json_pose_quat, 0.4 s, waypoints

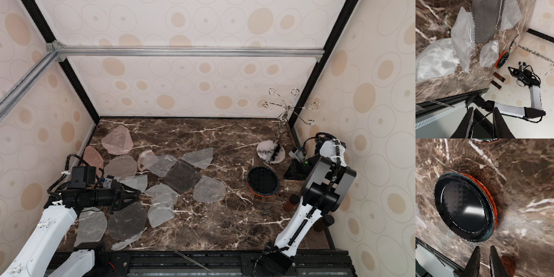R 326 -429 83, 5 49 -87, -8 -87 -49, 10. L 197 181 173, 31 -77 -56, 55 -34 76, 25. Camera -114 -64 893, 63 -2 -78, 0 -100 2
{"right": {"position": [0.326, -0.429, 0.083], "rotation": [0.255, -0.966, 0.047, -0.012], "gripper": 0.010}, "left": {"position": [0.197, 0.181, 0.173], "rotation": [0.468, 0.818, 0.334, -0.002], "gripper": 0.025}}

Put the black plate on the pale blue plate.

{"right": {"position": [0.326, -0.429, 0.096], "rotation": [0.257, -0.961, 0.100, -0.025], "gripper": 0.052}, "left": {"position": [0.198, 0.180, 0.173], "rotation": [0.469, 0.818, 0.334, -0.001], "gripper": 0.067}}
